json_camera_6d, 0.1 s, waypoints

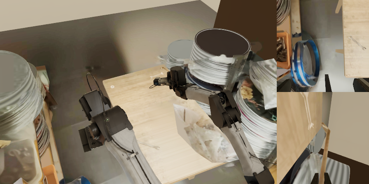R 192 -102 1303, -5 -43 90, -17 -89 -43, 10. L -114 147 743, -17 30 94, 93 -25 25, 92. Camera 933, 1 -71 -71
{"right": {"position": [0.192, -0.102, 1.303], "rotation": [-0.984, 0.175, 0.030, -0.170, -0.888, -0.428], "gripper": 0.010}, "left": {"position": [-0.114, 0.147, 0.743], "rotation": [-0.313, -0.919, 0.240, 0.934, -0.252, 0.253], "gripper": 0.092}}

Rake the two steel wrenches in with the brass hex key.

{"right": {"position": [0.187, -0.106, 1.299], "rotation": [-0.984, 0.178, 0.002, -0.160, -0.879, -0.449], "gripper": 0.000}, "left": {"position": [-0.114, 0.147, 0.743], "rotation": [-0.313, -0.919, 0.240, 0.934, -0.252, 0.253], "gripper": 0.092}}
